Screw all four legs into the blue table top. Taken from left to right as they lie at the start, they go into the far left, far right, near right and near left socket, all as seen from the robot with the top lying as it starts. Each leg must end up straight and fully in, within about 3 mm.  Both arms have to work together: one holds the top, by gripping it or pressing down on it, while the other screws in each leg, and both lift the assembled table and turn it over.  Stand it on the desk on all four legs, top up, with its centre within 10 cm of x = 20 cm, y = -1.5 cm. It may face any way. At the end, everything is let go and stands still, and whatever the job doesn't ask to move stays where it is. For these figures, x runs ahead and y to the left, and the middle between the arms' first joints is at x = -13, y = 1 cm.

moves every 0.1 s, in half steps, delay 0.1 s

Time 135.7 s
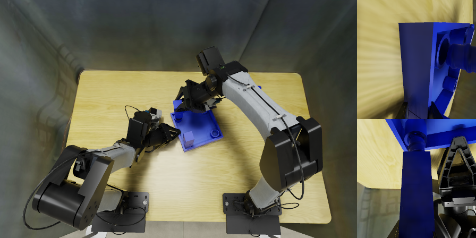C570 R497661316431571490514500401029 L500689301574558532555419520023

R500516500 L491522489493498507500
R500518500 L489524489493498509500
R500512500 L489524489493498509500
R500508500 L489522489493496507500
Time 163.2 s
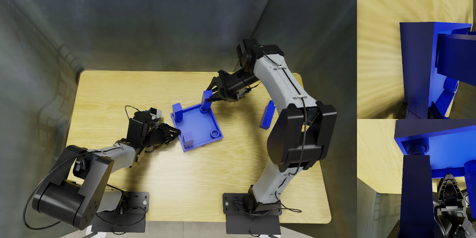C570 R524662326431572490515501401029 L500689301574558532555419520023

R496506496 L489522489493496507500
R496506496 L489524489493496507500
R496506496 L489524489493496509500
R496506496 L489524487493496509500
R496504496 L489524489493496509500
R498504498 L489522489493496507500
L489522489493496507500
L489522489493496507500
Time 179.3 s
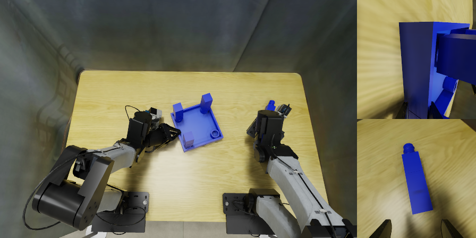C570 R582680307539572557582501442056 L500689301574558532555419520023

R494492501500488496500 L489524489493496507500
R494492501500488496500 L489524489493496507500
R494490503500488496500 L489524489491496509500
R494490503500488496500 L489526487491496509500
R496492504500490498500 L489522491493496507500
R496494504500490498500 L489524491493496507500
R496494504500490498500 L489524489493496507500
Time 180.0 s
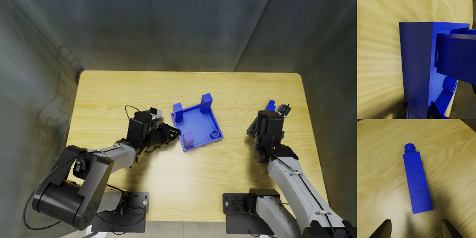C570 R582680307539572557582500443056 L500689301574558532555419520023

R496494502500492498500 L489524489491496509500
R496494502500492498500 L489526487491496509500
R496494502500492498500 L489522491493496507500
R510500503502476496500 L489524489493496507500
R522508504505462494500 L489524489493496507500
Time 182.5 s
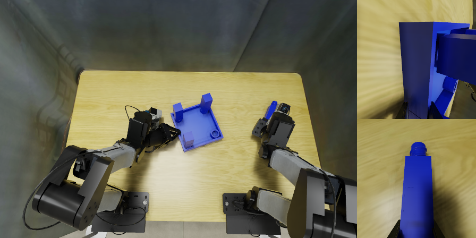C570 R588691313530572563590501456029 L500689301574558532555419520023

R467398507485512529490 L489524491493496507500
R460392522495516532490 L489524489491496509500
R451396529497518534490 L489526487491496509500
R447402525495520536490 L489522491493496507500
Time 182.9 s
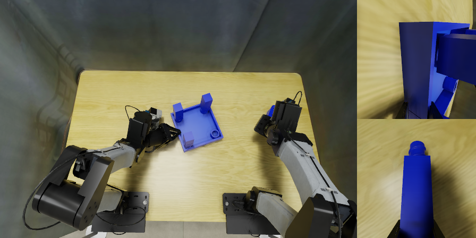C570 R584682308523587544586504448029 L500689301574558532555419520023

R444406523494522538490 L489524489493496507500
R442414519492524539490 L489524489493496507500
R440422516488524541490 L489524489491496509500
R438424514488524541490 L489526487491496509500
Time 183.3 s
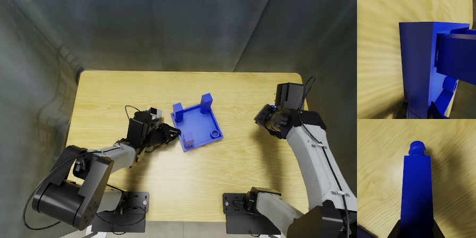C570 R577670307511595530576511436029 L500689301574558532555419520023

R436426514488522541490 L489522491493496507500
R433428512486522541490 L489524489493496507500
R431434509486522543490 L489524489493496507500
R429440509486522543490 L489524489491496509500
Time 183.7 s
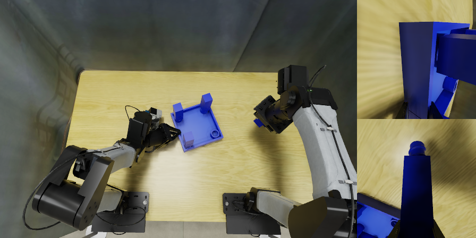C570 R569660305497599515563514424029 L500689301574558532555419520023

R429446505484522545490 L489526487491496509500
R427452503484520545490 L489522491493496507500
R425458503483520547490 L489522491493496507500
R422462500481520546490 L489524489493496507500
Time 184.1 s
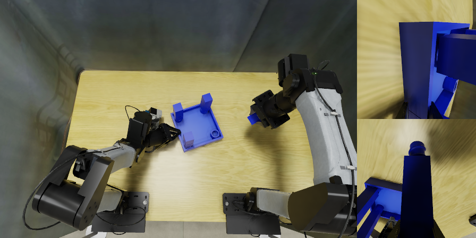C570 R560655304479598504549514414029 L500689301574558532555419520023

R422468499481522546490 L489524489493496507500
R420474498481522546490 L489524489491496509500
R420476494479522546490 L489526487491496509500
R420478492477522548490 L489522491493496507500
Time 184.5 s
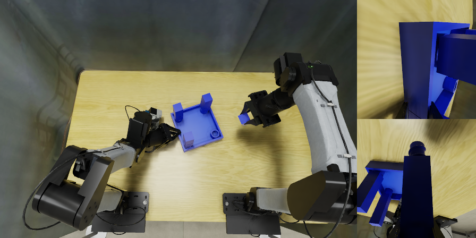C570 R551653302461592496534510406029 L500689301574558532555419520023

R421482488475522550490 L489524489493496507500
R423488485475520548490 L489524489493496507500
R437490486480514538490 L489524489491496509500
R451498491487508529490 L489526487491496509500
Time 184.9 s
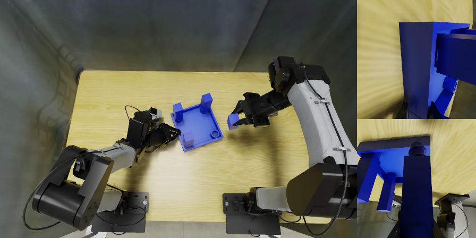C570 R542653300443582491520503402029 L500689301574558532555419520023

R464506495492506523490 L489522491493496507500
R470512495494502520490 L489524491493496507500
R474506496494500516490 L489524489493496507500
R478504496499498512490 L489524489491496509500
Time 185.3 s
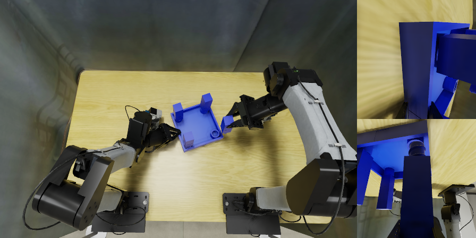C570 R538655300437577489515499401029 L500689301574558532555419520023

R482504496501498510490 L489526487491496509500
R484508496501496510490 L489522491493496507500
R484508496501496510490 L489522491493496507500
R484506496501496510490 L489522489493496507500
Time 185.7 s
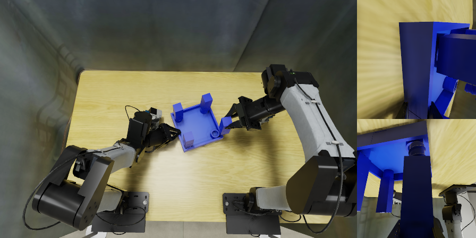C570 R538657300436576489515498401029 L500689301574558532555419520023

R486502497501496510490 L489524489493496507500
R486496499501496508490 L489524489493496507500
R486494499503496508490 L489526487491496509500
R486494499503496508490 L489526487491496509500
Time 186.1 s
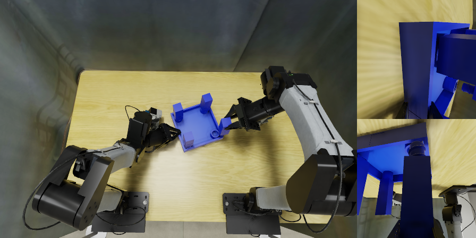C570 R538659299435576489515498401029 L500689301574558532555419520023

R486494499503496508490 L489524489491496507500
R486492497501496508490 L489522491493496507500
R486492497501496508490 L489524489493496507500
R486492497501496508490 L489524489493496507500
R486492497501496508490 L489526489491496509500
R486492497501496508490 L489526487491496509500
R486492497503496508490 L489524489493496507500
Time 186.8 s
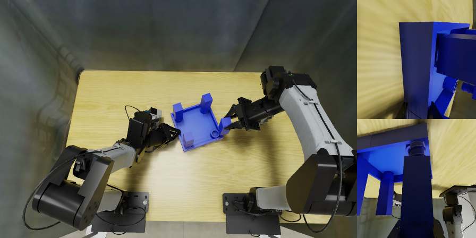C570 R537659300435576489514498401029 L500689301574558532555419520023

R488494499503496508490 L489524489493496507500
R492496499501496506490 L489526489491496509500
R494496499502496504490 L489526487491496509500
R494496499504496504490 L489524489493496507500
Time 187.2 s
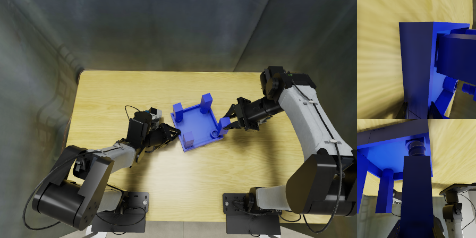C570 R537658300434574489514498401029 L500689301574558532555419520023

R494496499504496504490 L489522491493496507500
R494496499504496504490 L489524489491496509500
R496496500504496504490 L489526489491496509500
R496496500504496504490 L489522491493496507500
R496496500504496502490 L489522491493496507500
R496496500 L489524489493496507500
R496496500 L489524489493496507500
R496496500 L489526489491496509500
R496496500 L489526487491496509500
R496496500 L489524489493496507500
L489524489493496507500
L489524489491496509500
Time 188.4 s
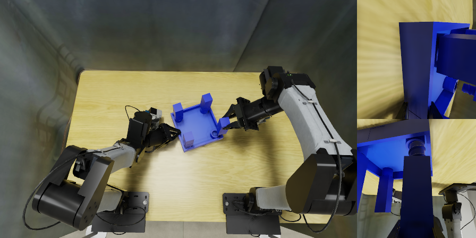C570 R536658299433574489515499401029 L500689301574558532555419520023

L489526487491496509500
L489522491493496507500
R490504499502498504490 L489524491493496507500
R482508498 L489524489493496507500
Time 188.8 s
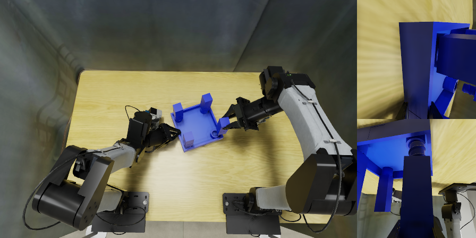C570 R536658299433573489516500401029 L500689301574558532555419520023

R482508496 L489524489491496509500
R488510495 L489526487491496509500
R494512497 L489522491493496507500
R498514498 L489524489493496507500
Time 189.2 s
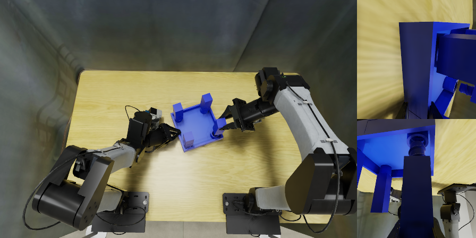C570 R533660299432573488518501402029 L500689301574558532555419520023

R498514498 L489524489493496507500
R500516496 L489524489491496509500
R500518496 L489526487491496509500
R500512498 L489522491493496507500
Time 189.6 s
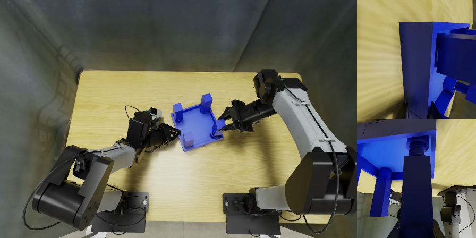C570 R533662299432573489518502402029 L500689301574558532555419520023

R500506498 L489524489493496507500
R500504500 L489524489493496507500
R500504500 L489524489491496509500
R500504500 L489526487491496509500
R500504498 L489522491493496507500
R500504498 L489522491493496507500
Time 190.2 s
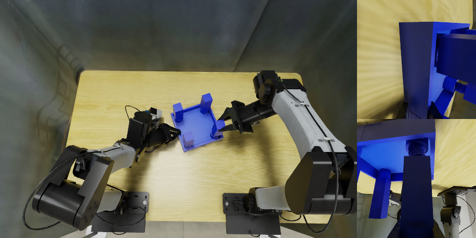C570 R533663299432573489518502402029 L500689301574558532555419520023

R500504498 L489524489493496507500
L489524489493496507500
L489526489491496509500
L489526487491496509500
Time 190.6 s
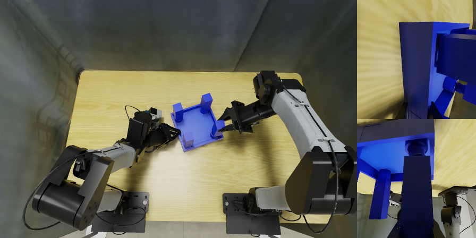C570 R533663299432572489517501402029 L500689301574558532555419520023

L489524489493496507500
L489522491493496507500
L489524489491496509500
R502508500 L489524489491496509500
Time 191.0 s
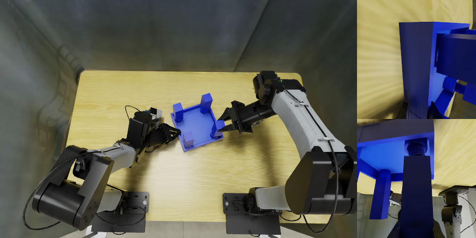C570 R533663299432572489517501401029 L500689301574558532555419520023

R502514500 L489522491493496507500
R502518500 L489522491493496507500
R502520498 L489524489493496507500
R504520498 L489524489493496507500
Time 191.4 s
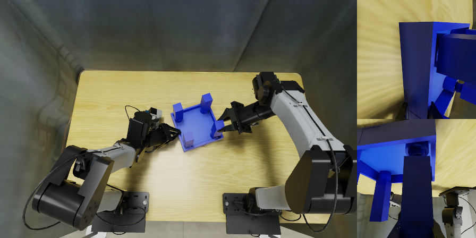C570 R533665299431572489517501401029 L500689301574558532555419520023

R504520498 L489524489491496509500
R504516498 L489526487491496509500
R504510498 L489524491493496507500
R504506498498498500540 L489524491493496507500
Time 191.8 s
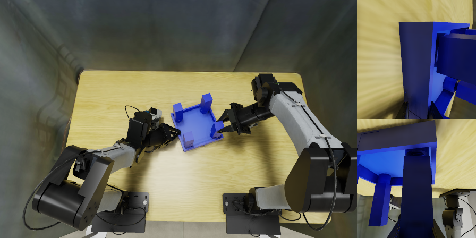C570 R533667299431572489517501401029 L500689301574558532555419520023

R504500498498498500540 L489524489493496507500
R504500498504494484536 L489526487491496509500
R504496500511490471507 L489526487491496509500
R506494503514486457500 L489524489491496509500
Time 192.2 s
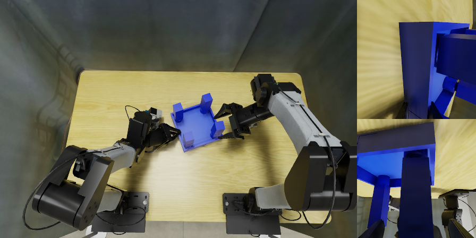C570 R532668298433573487518500402073 L500689301574558532555419520023

R511488511521486452500 L489524489493496507500
R516482520525486448500 L489522491493496507500
R518480520525486446500 L489524489493496507500
R520480520525488444500 L489524489491496509500
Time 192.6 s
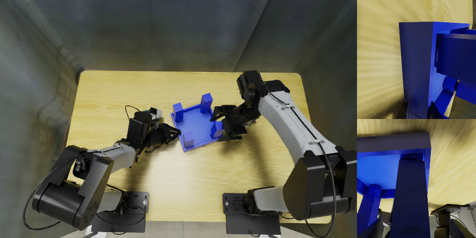C570 R531669297452586485528499404074 L500689301574558532555419520023

R522478518525488444500 L487526487491496509500
R524476520527490444500 L489522491493496507500
R524474522529488447500 L489522491493496507500
R524474524529488447500 L489524489493496507500
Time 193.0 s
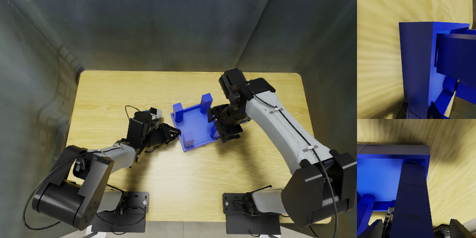C570 R531669296476596488538498407074 L500689301574558532555419520023

R524472524529488447500 L489524489493496507500
R524472526526494460500 L489524489491496509500
R521476528521500474500 L489526487491496509500
R520478526515502485500 L489522491493496507500
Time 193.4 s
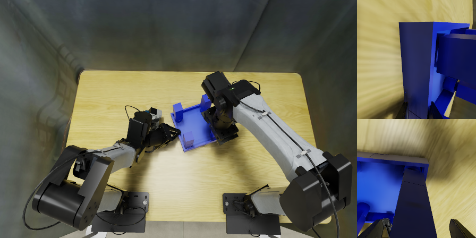C570 R532668296497600495544497410074 L500689301574558532555419520023

R514478521513502491500 L489524491493496507500
R510478519511500493500 L489524489493496507500
R508478519511500495500 L489524489491496509500
R506478519511500495500 L489526487491496509500
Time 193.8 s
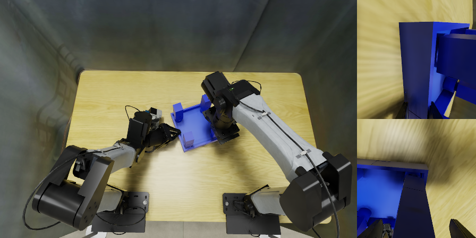C570 R533668297500600496543497410074 L500689301574558532555419520023

R506478519511500495500 L489522491493496507500
R506478519511500495500 L489524491493496507500
R506478519511500495500 L489524489493496507500
R506478519511498495500 L489524489491496509500
R505482515508498497500 L489526487491496509500
R505484511506498497500 L489522491493496507500
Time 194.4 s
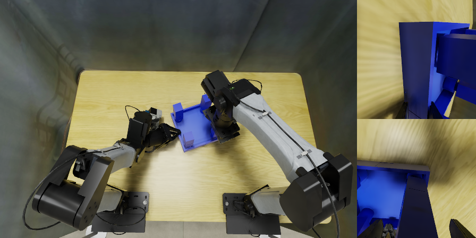C570 R533667298501600498543498410074 L500689301574558532555419520023

R503484510506498497500 L489522491493496507500
R503484512506498497500 L489524489493496507500
R503484512506498499500 L489524489493496507500
R503486510506500499500 L489526489491496509500
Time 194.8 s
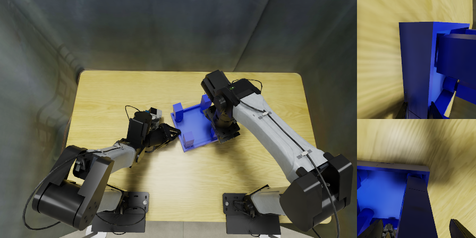C570 R534667298501600498543498410074 L500689301574558532555419520023

R503488510506498499500 L489526487491496509500
R503488510506500499500 L489524489493496507500
R503488510506500499500 L489524491493496507500
R503488510506498499500 L489526489491496509500
R503488510506498499500 L489526487491496509500
R503488508506500497500 L489524489493496507500
R503488510506500499500 L489524491493496507500
R503488510506500499500 L489526489491496509500
R503488510506498499500 L489526487491496509500
R503488510 L489524489493496507500
R503488510 L489522491493496507500
R503488510 L489526489491496509500
R509494513504488496500 L489526487491496509500
R512500517504476496500 L489522489493496507500
R511502513502432496500 L489522489493496507500
R509502509498394498500 L489524489493496507500
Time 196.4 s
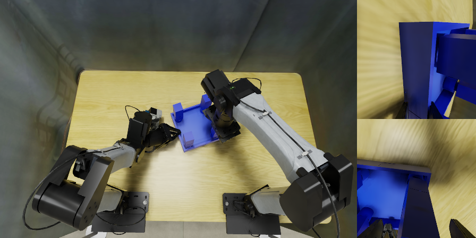C570 R534667299502600499549498413074 L500689301574558532555419520023

R507502509496366498500 L489524489493496507500
R507502509496350498500 L489526487491496509500
R505502507496344498500 L489526487491496509500
R505502507496340498500 L489524489491496507500
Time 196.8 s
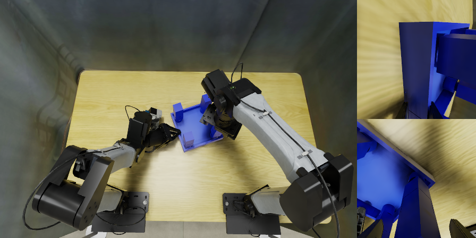C570 R534667299503600499591497458074 L500689301574558532555419520023

R505502507496338498500 L489524489493496507500
R505502507496338498500 L489522489493496507500
R505502507496338498500 L489526489491496509500
R505502507494338497500 L489526489491496509500
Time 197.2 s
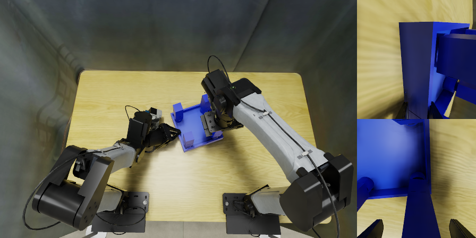C570 R534667299503600499594497534074 L500689301574558532555419520023

R503502506494336497500 L489524491493496507500
R503502506494336499500 L489522491493496507500
R501502506494336499500 L489524489493496507500
R501502506494336499500 L489524489493496509500
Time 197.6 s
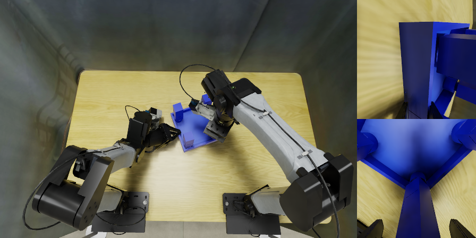C570 R534667299504600499542499591074 L500689301574558532555419520023

R500502500496382500476 L489526487491496509500
R498502496496428500476 L489524489491496507500
R498502496498464502460 L489524491493496507500
R498502498498482502460 L489524489493496507500
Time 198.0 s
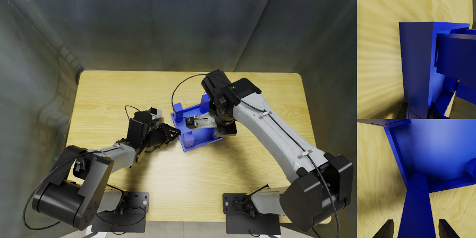C570 R535667299505600500489501599042 L500689301574558532555419520023

R500502498500490502466 L489524489491496509500
R500502496498494502472 L489526487491496509500
R500502496498496502472 L489522491493496507500
R500502498500496502472 L489524491493496507500
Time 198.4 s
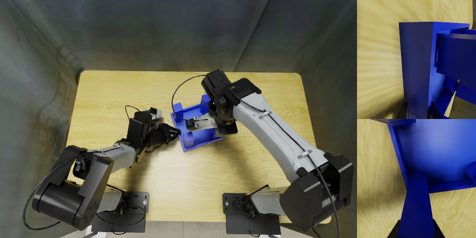C570 R535667299505600500484501599029 L500689301574558532555419520023

R498508498 L489524489493496507500
R500514496 L489524489491496509500
R500520496 L489526487491496509500
R501526494 L489524491493496507500
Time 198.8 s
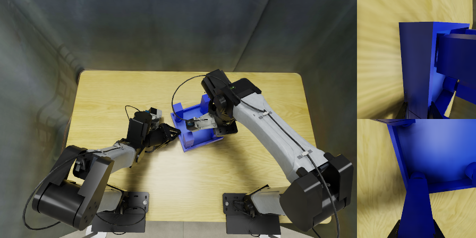C570 R535667299505600500483501599029 L500689301574558532555419520023

R501524494 L489524491493496507500
R501522494498542502490 L489524489493496507500
R501522494500586502490 L489526487491496509500
R501522494500624502490 L489526487491496509500
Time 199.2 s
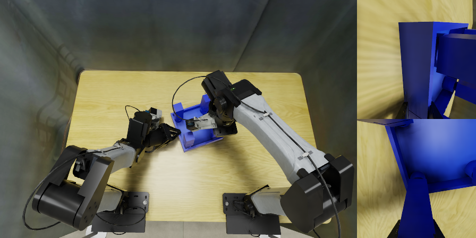C570 R535667299505600501491500600029 L500689301574558532555419520023

R500522496502642502490 L489524489491496509500
R500522496502652502490 L489524489493496507500
R500522496502656502490 L489522491493496507500
R500524496502632502490 L489524489493496507500
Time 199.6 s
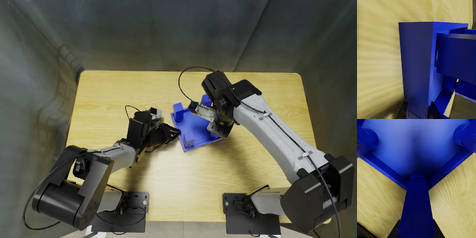C570 R534667299504600500554498584029 L500689301574558532555419520023

R502528498502606502490 L489524489493496507500
R502528498500590502490 L489526487491496509500
R502528498500586500490 L487526487491496509500
R502526498500586500490 L489524489491496507500
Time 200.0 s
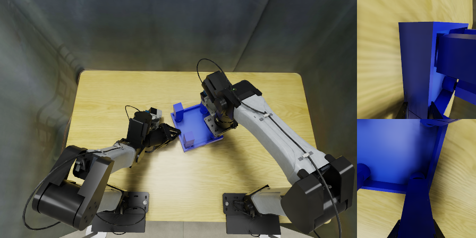C570 R534667299503600500589497545029 L500689301574558532555419520023

R502526498500588500490 L489524489493496507500
R504524498500588500490 L489524489493496507500
R504524498500588500490 L489526489491496509500
R504522498500606500490 L489526487491496509500
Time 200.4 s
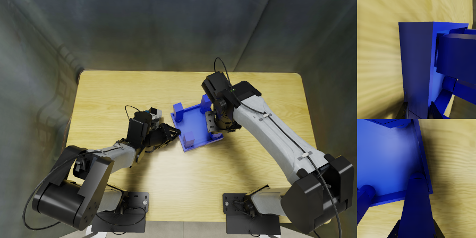C570 R534668299502600500600498505029 L500689301574558532555419520023

R504520498500626500490 L489524489493496507500
R504520498502642500490 L489524489493496507500
R504520498502652500490 L489526489491496509500
R506520499502656500490 L487526487491496509500
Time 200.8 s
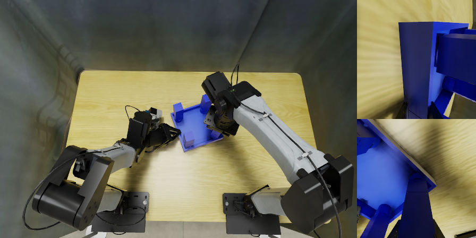C570 R534668299502600501587499450029 L500689301574558532555419520023

R506520499500660500490 L489524489493496507500
R506520497500618498490 L489524489493496507500
R504520496498578498490 L489526489491496509500
R504520496496544498490 L487526487491496509500
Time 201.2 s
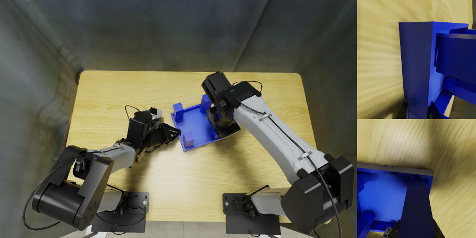C570 R534668299502600502541501409029 L500689301574558532555419520023

R504520496496528498490 L489524489493496507500
R504520496496520498490 L489524489493496507500
R504520496496518498490 L489524489491496509500
R504520496496516498490 L487526487491496509500
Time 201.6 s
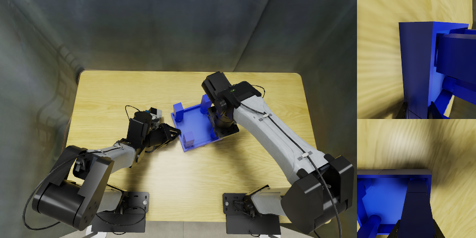C570 R534668299502600502533501406029 L500689301574558532555419520023

R504520496496516498490 L489524491493496507500
R504520496496516498490 L489524491493496507500
R504520496496516498490 L489524489491496507500
R504520496496516498490 L487526487491496509500
R504518496496516498490 L489526489491496509500
R504518496496514498490 L489524489493496507500
R504508496496514498532 L496508500493496507514
R504500496496514498532 L503494508491496507514
R504470496496510498529 L505470513495498506508
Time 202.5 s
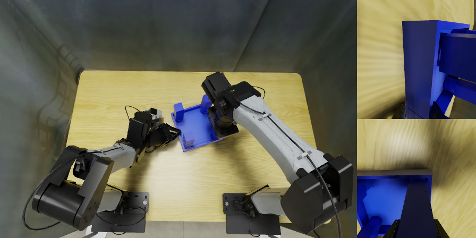C570 R534669299503600501529500404047 L500689301574559532556420521031

R502438498498502500505 L501458510499496506500
R497408508506488505500 L503440512504498504500
R495396514509478511500 L506424523510498501500
R497406512511462515500 L499420530506510503500
